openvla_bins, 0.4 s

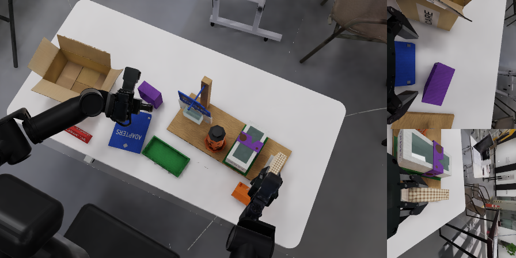R 264 151 1253, 45 -51 73, 85 50 -16, 31. L -212 -96 1382, 11 -11 99, 97 25 -8, 106. Camera 1340, 0 -31 -95

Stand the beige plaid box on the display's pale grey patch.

128 128 128 128 128 128 60 128 128 128 128 128 128 245
